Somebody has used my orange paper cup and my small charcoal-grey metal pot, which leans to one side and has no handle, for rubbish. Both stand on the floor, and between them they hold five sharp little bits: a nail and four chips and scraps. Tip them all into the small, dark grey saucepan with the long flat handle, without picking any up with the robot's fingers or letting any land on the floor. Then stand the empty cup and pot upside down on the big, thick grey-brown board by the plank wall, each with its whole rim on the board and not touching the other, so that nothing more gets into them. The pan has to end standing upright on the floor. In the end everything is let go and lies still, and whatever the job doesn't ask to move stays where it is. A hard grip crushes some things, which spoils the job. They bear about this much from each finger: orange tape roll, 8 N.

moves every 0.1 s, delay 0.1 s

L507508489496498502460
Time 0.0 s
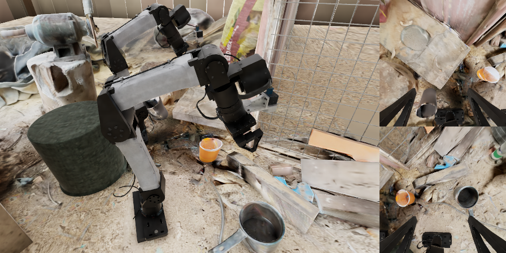C537 R540601369541590515530502404094 L502595500549586516529501404094

L514516478491497504460
L518522471488495506460
L515525469487492508475
L510525468488489509484
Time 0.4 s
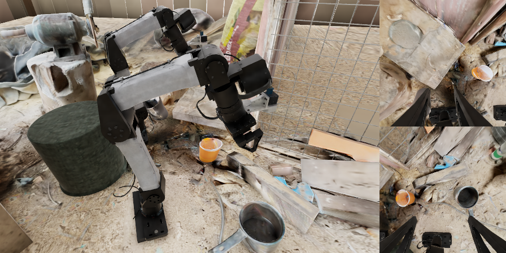C537 R540601369541590515530502404094 L507601491544589507528494404034

L506523467489488509500
L502525467490487511500
L501527468491486513500
L499528469492486514500
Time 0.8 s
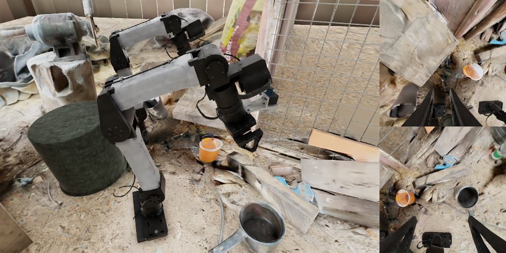C537 R540601369541590515530502404094 L510608479536593501535487407030

L498529469493486515500
L498530469494485515500
L498529470495486515500
L499529469497486514500
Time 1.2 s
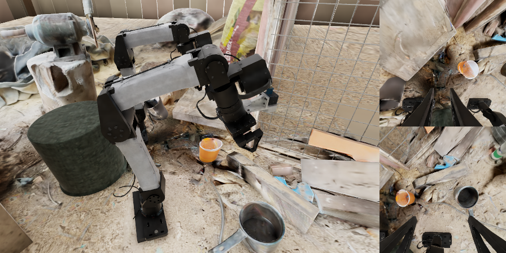C537 R540601369541590515530502404094 L511616468523597496544486412030

L499528469498486514500
L500527469499487513500
L501526470500487511500
L503526469501488510500
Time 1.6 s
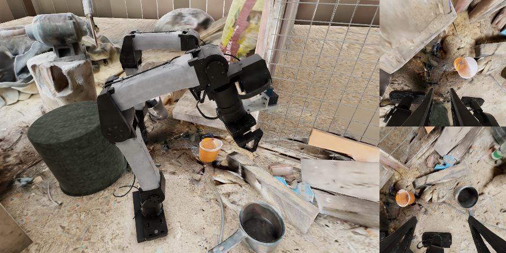C537 R540601369541590515530502404094 L513625456511599495553490416030

L503524469502489508500
L503524468502490507500
L504522470503491506500
L504520473503492504500
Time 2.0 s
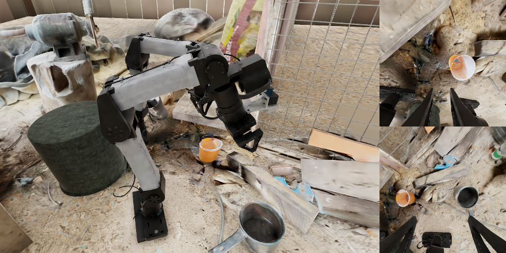C537 R540601369541590515530502404094 L515632444505600496558493419030

L503515481503493503500
L503513488502494501500
L502513494502495501500
L501515496503496501500
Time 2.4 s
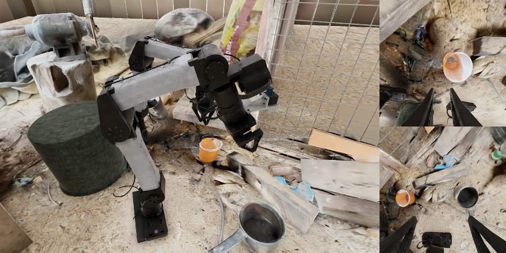C537 R540601369541590515530502404094 L517636438505600496561493421030

L498518497503497503500
L497517498503498503500
L497514499503498503500
L497513500503498503500
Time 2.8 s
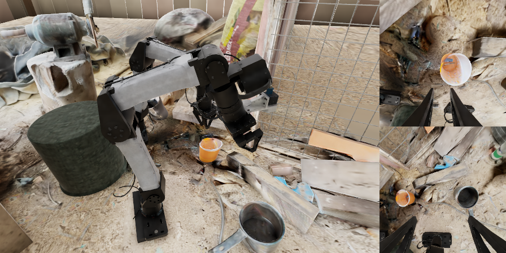C537 R540601369541590515530502404094 L517640436505600496562493422030

L497513499503498503500
L496514500503499503500
L495511501503499503500
L495508502503499503500
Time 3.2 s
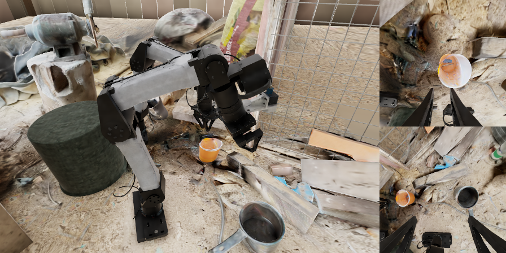C537 R540601369541590515530502404094 L518643435506600496563493422030

L495506503503499503500
L494506503504499504500
L494506504504499504500
L493506504504499504500
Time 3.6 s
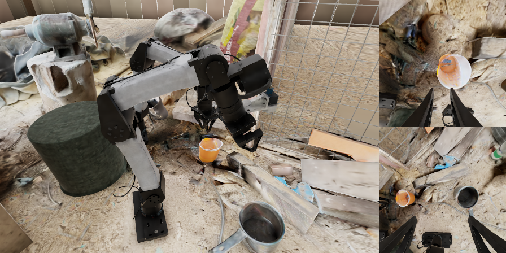C537 R540601369541590515530502404094 L518643434506600496563493422030

L494504504503499503500
L494501504502499503500
L495501503
L497501502
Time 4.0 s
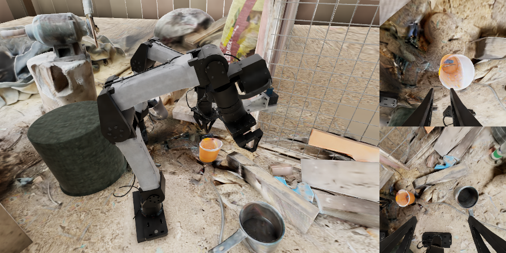C537 R540601369541590515530502404094 L517644435503600498564496423030

hold
hold
hold
hold
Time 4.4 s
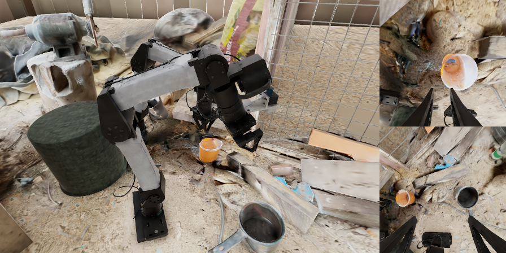C537 R540601369541590515530502404094 L516645435502600499564497423030

hold
L502513501493499504500
L503524502488499507500
L502526501487499507500
L503525497489501504500
L504519491492503500500
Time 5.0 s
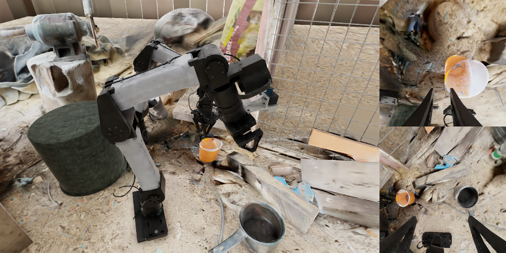C537 R540601369541590515530502404094 L516652438494600493567498426030

L504517489493503498500
L504516491495502498500
L504512492496502498500
L505509492496502498500
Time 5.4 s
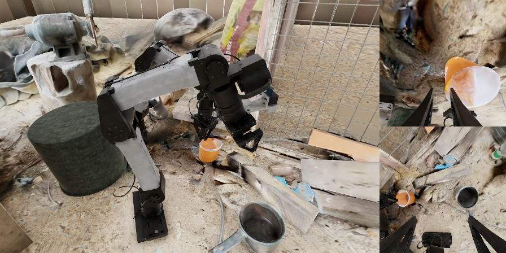C537 R540601369541590515530502404094 L516657437494599491566497425030

L504509493496502498500
L502510494496502499500
L501511494497502500500
L502510493497502499500
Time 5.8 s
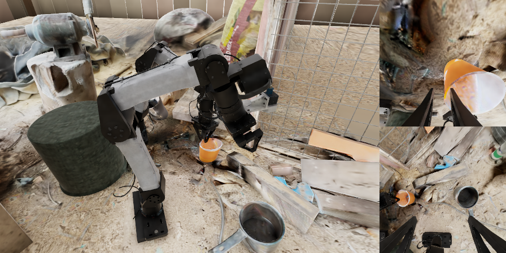C537 R540601369541590515530502404094 L516660437495599490566496425030

L502508493497502499500
L501505493497502499500
L502502494497501499500
L501501494497501499500
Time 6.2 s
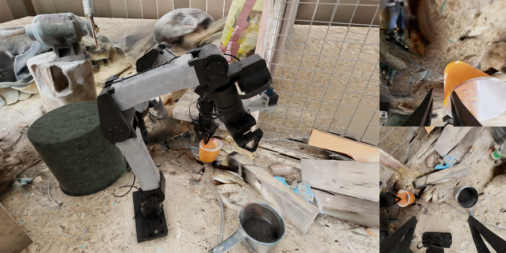C537 R540601369541590515530502404094 L517661436496599490566495425030

L500502494497501500500
L500502495497502500500
L500501495497501500500
L500501496
